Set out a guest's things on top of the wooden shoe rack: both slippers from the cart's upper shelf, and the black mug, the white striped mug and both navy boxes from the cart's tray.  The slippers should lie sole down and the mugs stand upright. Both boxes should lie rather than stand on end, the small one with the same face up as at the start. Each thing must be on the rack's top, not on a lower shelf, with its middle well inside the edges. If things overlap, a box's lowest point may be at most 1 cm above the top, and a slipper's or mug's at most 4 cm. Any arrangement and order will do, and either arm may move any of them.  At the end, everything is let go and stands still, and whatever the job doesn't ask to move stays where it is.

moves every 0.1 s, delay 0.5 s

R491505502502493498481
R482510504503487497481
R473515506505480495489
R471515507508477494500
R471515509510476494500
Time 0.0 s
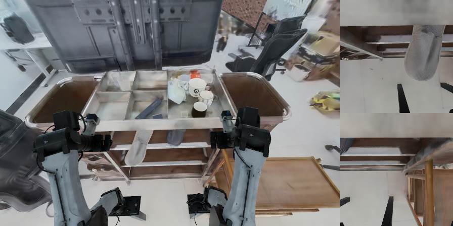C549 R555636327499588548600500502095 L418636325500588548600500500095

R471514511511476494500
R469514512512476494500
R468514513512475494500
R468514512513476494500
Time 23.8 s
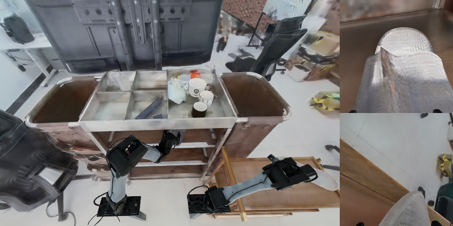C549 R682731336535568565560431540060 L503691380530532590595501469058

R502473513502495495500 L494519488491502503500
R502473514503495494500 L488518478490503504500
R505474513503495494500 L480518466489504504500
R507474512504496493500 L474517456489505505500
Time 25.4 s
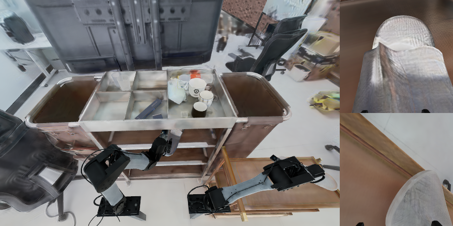C549 R678726329529578556568442545060 L491691363533544583593500463047

R500502500 L497499490
R500502500 L498497491
R499503500 L499496492500501500500
R499503499 L500495493
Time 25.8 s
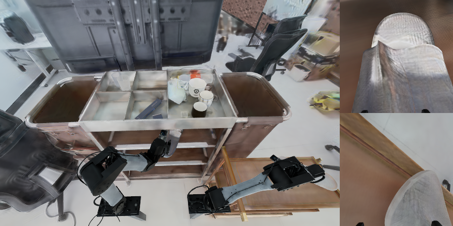C549 R678726329529578556568442545060 L490692362533546582593500463047

R499503499 L500495493502501499500
R499503499 L500495494502501499540
R499503499 L500495494502501499540
R499503499 L500495495502501499524
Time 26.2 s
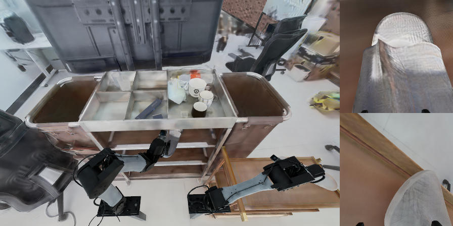C549 R678726329529578556568442545060 L489691361533547582593500463047

R499503499 L500494495
R499503499 L500495495
R499503499 L500495495
R499503499 L501496496
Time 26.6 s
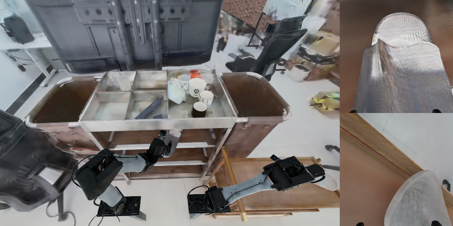C549 R678726329529578556568442545060 L489691360533547582593500462087

R499503499 L501497498
R499502499 L500498500
R499502499
R499503499
